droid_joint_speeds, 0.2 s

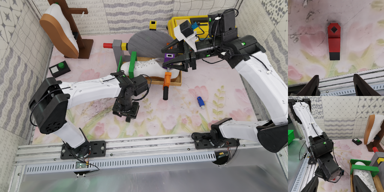R joints 22 66 76 -45 -62 -32, 197 -68 378, 4 96 -26, 100 -4 0, 58. L joints -57 90 60 -65 2 -40, 124 98 72, -10 4 -99, -30 -96 -1, 57. Camera -192 26 833, 48 -2 -88, -7 -100 -2

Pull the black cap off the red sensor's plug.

[0.00, 0.00, 0.00, -0.02, 0.00, 0.00, 0.36, 0.02, 0.06, -0.13, 0.21, 0.00, 0.02, 0.36]
